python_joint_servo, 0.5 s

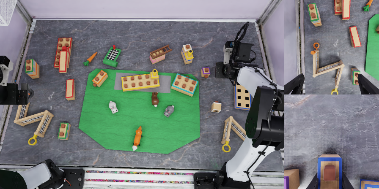R joints -7 114 70 -16 -3 -6, 465 -351 21, 51 -1 -86, -1 -100 1, 31. L joints 30 75 73 -66 12 28, 266 416 196, 41 -1 -91, 1 -100 1, 92. Camera -1 -28 863, 38 3 -93, 3 -100 -2
right.servo_j([-0.118, 1.982, 1.229, -0.286, -0.053, -0.102])
right.gripper.move(0.031)
left.servo_j([0.529, 1.314, 1.271, -1.160, 0.215, 0.483])
left.gripper.move(0.092)

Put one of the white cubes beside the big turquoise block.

right.servo_j([-0.120, 1.976, 1.201, -0.263, -0.062, -0.115])
right.gripper.move(0.000)
